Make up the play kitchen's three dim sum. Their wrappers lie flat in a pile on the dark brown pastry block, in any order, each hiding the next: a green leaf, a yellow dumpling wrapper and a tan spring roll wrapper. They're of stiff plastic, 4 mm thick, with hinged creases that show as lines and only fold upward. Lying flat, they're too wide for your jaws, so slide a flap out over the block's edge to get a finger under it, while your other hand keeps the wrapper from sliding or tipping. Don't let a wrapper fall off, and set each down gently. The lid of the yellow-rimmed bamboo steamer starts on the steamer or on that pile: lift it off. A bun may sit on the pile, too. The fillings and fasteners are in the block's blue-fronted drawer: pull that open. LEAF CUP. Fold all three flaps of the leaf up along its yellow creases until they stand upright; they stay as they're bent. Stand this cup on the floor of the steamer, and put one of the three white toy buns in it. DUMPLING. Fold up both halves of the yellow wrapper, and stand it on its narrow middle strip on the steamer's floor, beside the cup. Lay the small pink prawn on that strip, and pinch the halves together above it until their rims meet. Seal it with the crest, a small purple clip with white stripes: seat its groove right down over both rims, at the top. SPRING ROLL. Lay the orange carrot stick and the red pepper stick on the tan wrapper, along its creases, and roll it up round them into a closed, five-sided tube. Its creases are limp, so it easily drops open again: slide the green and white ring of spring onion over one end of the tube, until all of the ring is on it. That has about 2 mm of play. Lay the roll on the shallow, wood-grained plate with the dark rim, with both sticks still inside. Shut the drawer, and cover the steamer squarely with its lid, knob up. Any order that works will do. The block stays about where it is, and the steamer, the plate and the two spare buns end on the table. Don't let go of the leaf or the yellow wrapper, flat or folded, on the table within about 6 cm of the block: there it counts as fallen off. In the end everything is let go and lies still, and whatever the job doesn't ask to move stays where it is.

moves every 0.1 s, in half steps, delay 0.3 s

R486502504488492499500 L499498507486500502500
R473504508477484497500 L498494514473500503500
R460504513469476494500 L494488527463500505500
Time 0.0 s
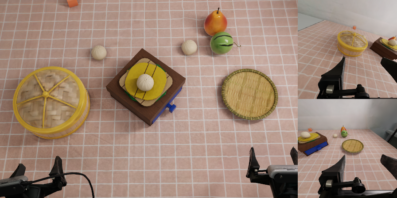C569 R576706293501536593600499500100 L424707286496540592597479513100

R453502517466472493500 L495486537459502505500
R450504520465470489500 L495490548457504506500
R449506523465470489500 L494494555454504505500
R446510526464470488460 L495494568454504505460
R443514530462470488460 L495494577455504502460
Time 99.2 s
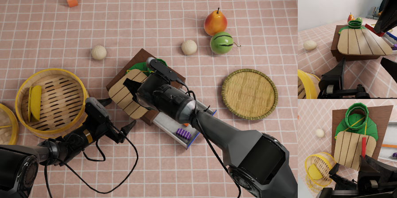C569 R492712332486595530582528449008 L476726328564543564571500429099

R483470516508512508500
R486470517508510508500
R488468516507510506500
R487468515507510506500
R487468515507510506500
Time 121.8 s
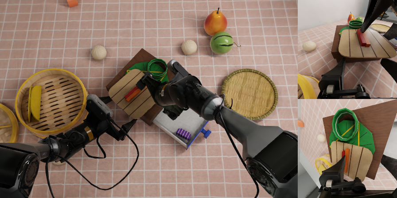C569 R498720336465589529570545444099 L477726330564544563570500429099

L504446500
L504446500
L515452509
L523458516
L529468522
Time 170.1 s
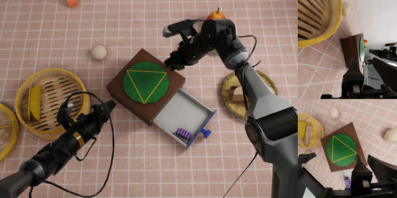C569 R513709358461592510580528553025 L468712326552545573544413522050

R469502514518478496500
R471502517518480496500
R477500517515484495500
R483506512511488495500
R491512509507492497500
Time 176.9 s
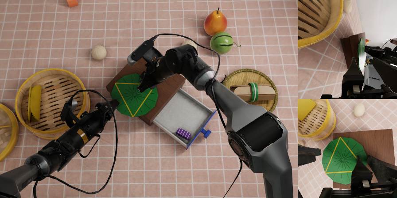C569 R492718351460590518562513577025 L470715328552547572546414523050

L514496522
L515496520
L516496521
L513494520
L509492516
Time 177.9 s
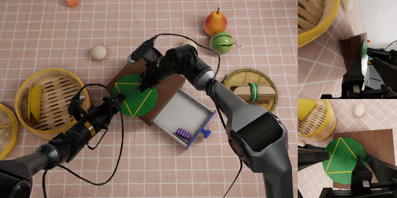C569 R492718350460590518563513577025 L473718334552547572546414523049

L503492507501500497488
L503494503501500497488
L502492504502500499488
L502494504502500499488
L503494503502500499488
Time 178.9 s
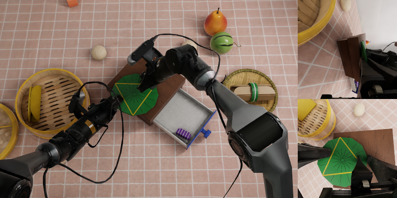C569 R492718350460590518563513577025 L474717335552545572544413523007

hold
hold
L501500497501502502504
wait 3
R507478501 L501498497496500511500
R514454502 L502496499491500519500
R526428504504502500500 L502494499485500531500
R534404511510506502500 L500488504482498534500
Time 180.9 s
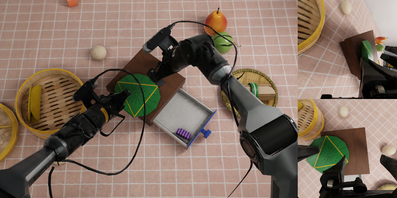C569 R506710356469591526569503573097 L476715335533570563571438532004

R561390593553518505500 L489512496479492531500
R563384588554518504500 L489510496479492531500
R561382582554516504500 L488510497481492530500
R561376578557514505500 L488510497480494533500
R560370576562514506500 L488510497479494538500
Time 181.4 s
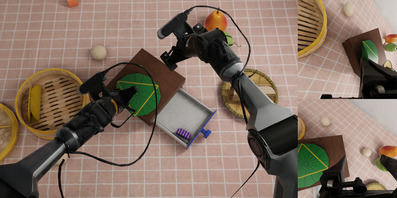C569 R518704371477584549576484563097 L477714336517582555582457538004

R547378562555510506500 L488510497482494532500
R511400530550504513500 L487508495484492529500
R479420503546498521500 L485508496485492526500
R459446481537494523500 L485506496489492520500
R448460473527490521500 L484506494492492512500
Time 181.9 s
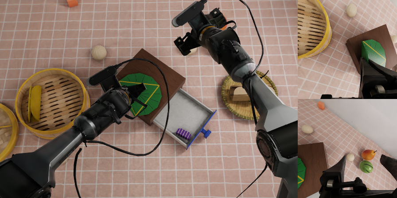C569 R529696382483571569580469552097 L478714336500589546588478541004

R446466467522488519500 L484506494495492509500
R460452483521492517500 L485506496494492507500
R466456482525484517500 L483484497495496502500
R468464477529476516500 L482464495494500501500
R471462480530476513500 L483460497495502498500
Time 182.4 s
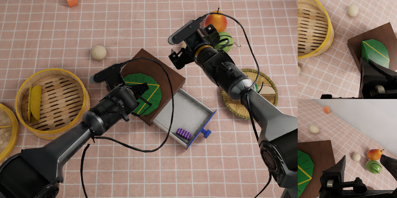C569 R523703374477566572580470552097 L478714336494590543590486542004

R480450489534472513500 L486462498493512490500
R486436498539464513500 L487468499495522483500
R484428494540456517500 L490478498493530479500
R481428487536450517500 L493484499493532475500
R473430473530448519500 L496492495494530472500
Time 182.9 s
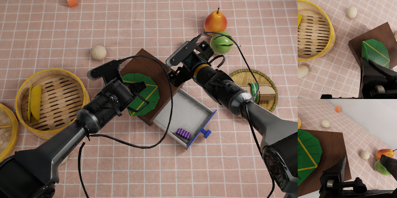C569 R520711365466562571572468562097 L476710335496592540593488536004

R468432462523448523500 L501494493496528471500
R464438448516448526500 L500492496498526470500
R462442438510448526500 L500488496500524470500
R459446428502452530500 L497486497502522471500
R457450423496454530500 L495484498507522471500
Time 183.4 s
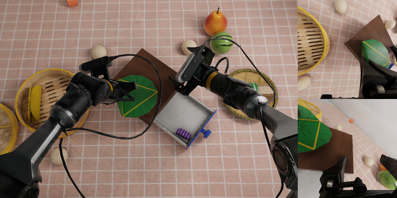C569 R518711359442551563552465577097 L474709335520592533596474514004

R468450448498468525500 L497486499505514478500
R466450447494472527500 L497486499508510479500
R464452444491472528500 L499484498507508477500
R470454452493476525500 L497486499506508480500
R472456456493478523500 L498484501507506482500
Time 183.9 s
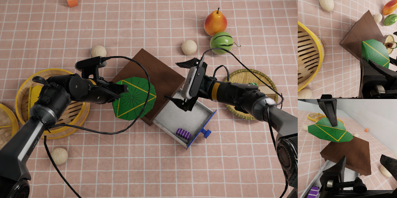C569 R512711345421545541534476591097 L474708334540587529591459497004

R473456459492480521500 L496484502507502482500
R471454460492482521500 L498486501508502483500
R473454464494482520500 L498486501506500484500
R477456473497486519500 L499486503505498487500
R481456478498486516500 L500486500502496490500
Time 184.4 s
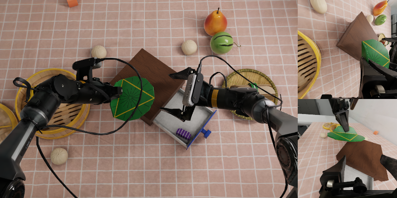C569 R507710335413541527525490596097 L473707334551580530586450488004

R483456481498488516500 L500488500500496491500
R483456481498488516500 L500490500499496494500
R483456481500488515500 L499490498498494495500
R485456480500488515500 L499492498498496495500
R486458484502490514500 L499496498
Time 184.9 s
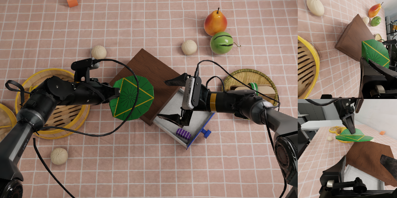C569 R505710331410538520521497598097 L473706335555577532583447484004

R489458490504492514500
R491458495505494511500
R493458499505494511500 L503500497
R494456501508494512500
R494456501508494512500
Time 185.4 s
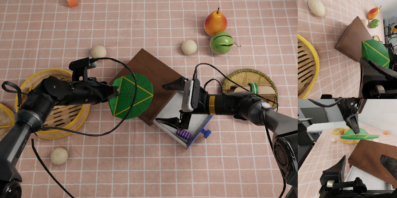C569 R503710327408536516517502598097 L473705335557575533582444486004

R495462502509494509500
R495470504507498506500
R498478505506500504500
R500488504
R502494504
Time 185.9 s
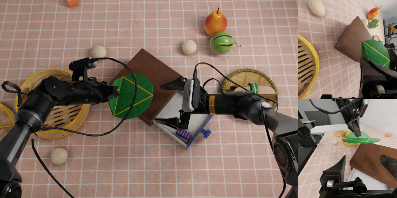C569 R502707326406532513515502599097 L473705335557575533582444486004

R502496504
hold
hold
hold
hold
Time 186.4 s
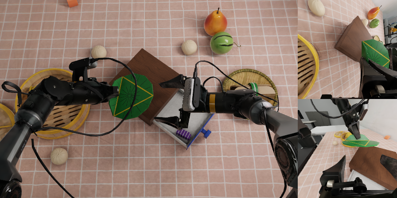C569 R502705327406531513514501599097 L473705335557575533582444486004

R480494509
R459488516502502504500
R444496516
R439514512
R458524510
R479524507 L501498502502500510500
R490518502 L504496500505500522500
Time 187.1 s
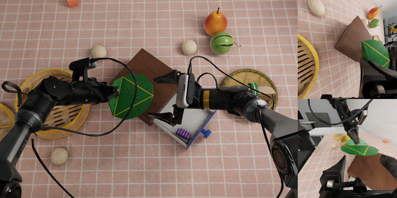C569 R497701329405528515514498599097 L473705335557575533582444486004

R492516497 L505494502507500532500
R492514497 L502492505510500537500
R494510496 L501494508511500539500
R494506496 L503494507511500539500
R497504497 L503494507512500541500
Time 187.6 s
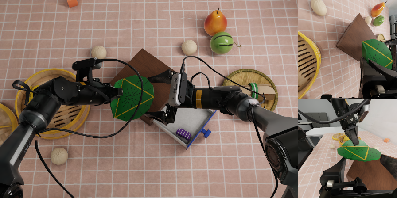C569 R493703330406529516516499599097 L474705334548582532588453487004

R497502497 L502494510512500541500
R497494497 L505496511512500536500
R495484498 L505498511511500530500
R496478502 L498504510504500520500
R498474505 L495508509501500513500
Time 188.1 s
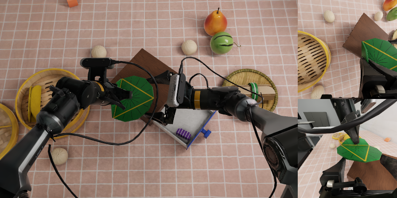C569 R492705330406530515516500599097 L474704333524590537597480485004

R500470504 L497510508501500506500
R501470502 L499510507
R502474504 L499508507
R501474502 L499508507
R499468503 L499508507
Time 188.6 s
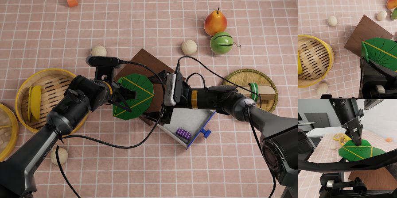C569 R490703330406530514515501599097 L474703334516591539598490484004

R501466502505500502500 L500508504
R500468500506498504500 L499506503
R502468499508498503500 L501506502
R501470497506498504500 L500504500
R501470497506498504500
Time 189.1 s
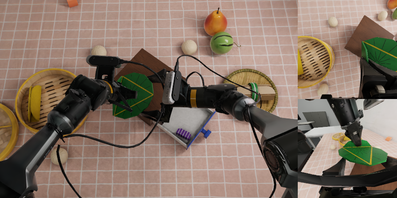C569 R490702330406532515517502599097 L474704335515591540598491484004

R501470497507498506500
R500474500506498504500
R500480500
R500486500
R500492500 L498502496
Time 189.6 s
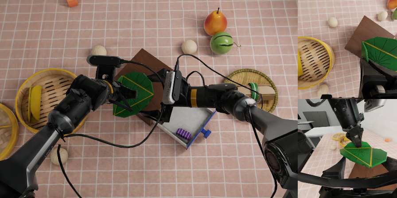C569 R490701330406531515516501599097 L474704335515590540598491484004

R500496500 L498504496
L498502496
hold
hold
R500502500500500500492
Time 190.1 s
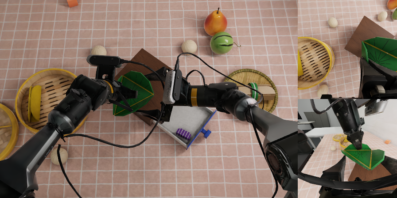C569 R490699330406530515515499599097 L474704335515590540598491484004

R501502502500502500492
R501502502500502500485
R502504504499502498485
R502506504499502498485
R501508502499502498485
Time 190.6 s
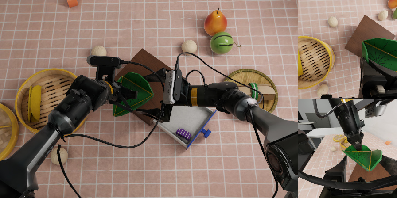C569 R489698329405529514515499599088 L474704335514591540598491484004

R501508502499502498485
R503508501499502498485 L501496502
R503510501499500498487 L502496504
R503510501499500498492 L502496504
R503508501 L502496504
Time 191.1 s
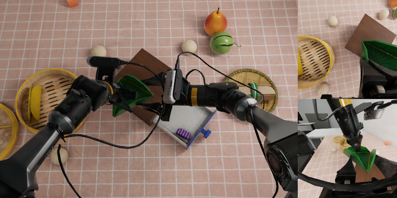C569 R489697330405528515515499599062 L474705334514591539598492484004

R503510503 L502496504
R503508503 L502496504
R503508501 L503496501
R503508503 L501496502
R503508503 L501496502
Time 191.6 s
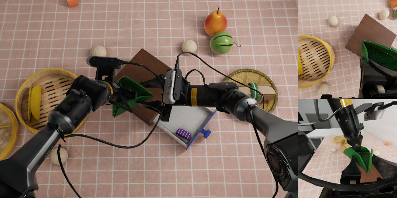C569 R489697329405528515515499599050 L474705334514591539598492485004

R503506501 L501496502
R503506501 L501498502
R503506501
R501506502
R501504502 L501498502501500487500
L500498500497500473500
L499498498495500465500
L498496496494498461500
L500496496497498473500
L500496496498498486500
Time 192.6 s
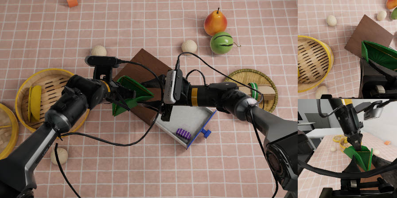C569 R489698330405529515515499599049 L474705335521590538597485484004

L502496495499498494500
L502496495
L502494495
L502496495
L502496495
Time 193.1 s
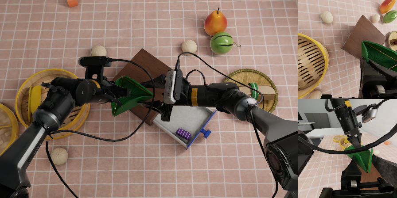C569 R489698330405529515515499599049 L473705335532588536595472484004

L503496497
L503498497
L503498497
L503498497
L503500497
L503500497
L503500497
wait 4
R500500500500500500517
R500500500500500500517
R499498498500500500508
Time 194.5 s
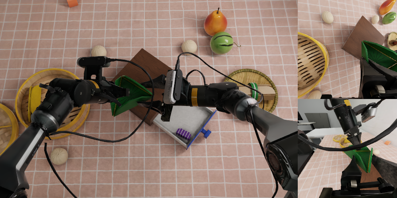C569 R489698330405529515515499599049 L473705335532587537595471485004

L492504506
L492504506
L493504505
R526492495 L464508507501500508500
R553486492 L435512507503500516500
R556490493505508496500 L413516510503498521500
R548494494508512492500 L403516513504498524500
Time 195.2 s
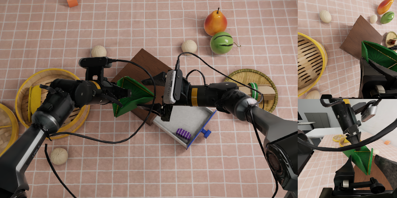C569 R490698330406529515515499599065 L474704334534587536594470485004

R536502497512516488500 L401516513503496523500
R526504499511514491500 L428510510504498518500
R519508504511516491500 L428508510505496515500
R515512504510516489500 L421506513505494515500
R512514503513518485500 L409508516505492517500
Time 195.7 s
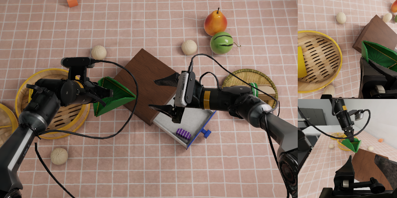C569 R498697329408532521521495598065 L460707336524590537597480487004

R507512501510514489500 L426506515506494515500
R511512500510514487500 L425502514507494516500
R513514499509516485500 L421498513507494516500
R515518500510518483500 L408494515508492518500
R513514499508514488500 L424494512507494516500
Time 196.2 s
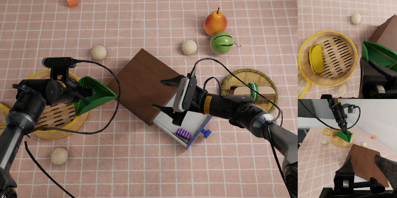C569 R502700330415539536532485593065 L444709337513591539599489492004

R514516498507512486500 L425502509505494515500
R515516495506514484500 L421512509502492514500
R518520496506516480500 L407518508502488514500
R514514496504512485500 L427516508503492512500
R519518494502516479492 L435524507500492509500
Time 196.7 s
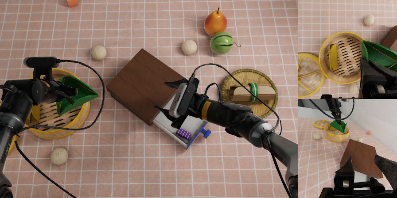C569 R504703331424546546540477589065 L430709338504591541600497497004

R524524489501520473492 L437532506499490507500
R531528486498522466485 L452526506499492507500
R532528484495522463485 L469518505500496504500
R534528478486522463485 L483510505
R533526476482518464485 L490508507
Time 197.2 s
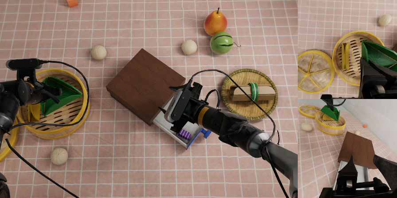C569 R508707330438556556546468583055 L417712338496591540600502505004

R532522473476516467488 L490508507
R530522469473510468494 L492508506
R528524465466508473500 L492506506
R528524464464508474500 L495504502
R525524463462504478500 L496502502
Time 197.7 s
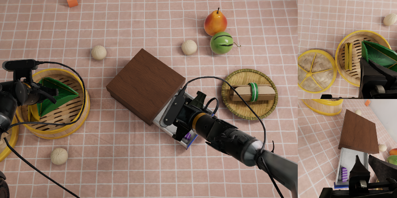C569 R515714325464576554549466580029 L415713338495592540600503507004

R523526463461504482500
R516522471470500487500
R514518476473500492500
R512516482475500493500
R510514483476500495500
